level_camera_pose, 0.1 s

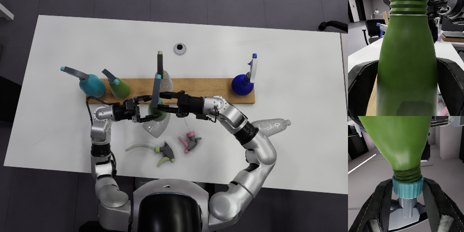R -61 585 163, -99 4 11, -12 -17 -98, 27. L -65 647 162, 99 -2 16, 16 -2 -99, 51. Camera 859, -2 98 20, 100 2 0
R485646291401504511488483402027 L484662291599498516516498401051

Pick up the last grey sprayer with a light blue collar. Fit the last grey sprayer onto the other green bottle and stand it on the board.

R484649290401505510490494401000 L484662290599498517517498401011
